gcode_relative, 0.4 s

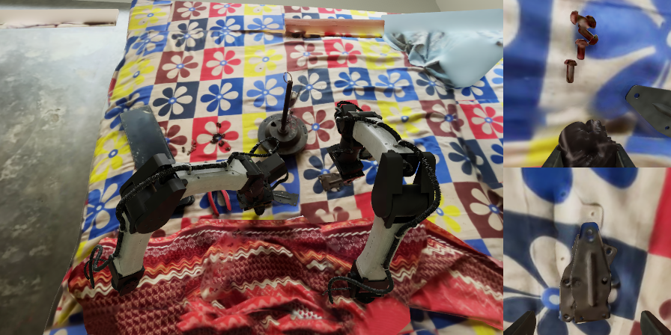R 365 -300 65, 2 -13 -99, -95 -30 2, 82. L 257 -28 26, 16 -12 -98, 26 -95 16, 38. Camera -145 -6 864, 54 0 -84, 4 -100 2

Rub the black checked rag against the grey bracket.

T1 G91 G1 X-0.7 Y0.1 Z-0.7 A0.1 B0.2 C-0.2 S82.7
T2 G91 G1 X-0.6 Y0.4 Z-11.9 A0.0 B0.0 C0.0 S0.0
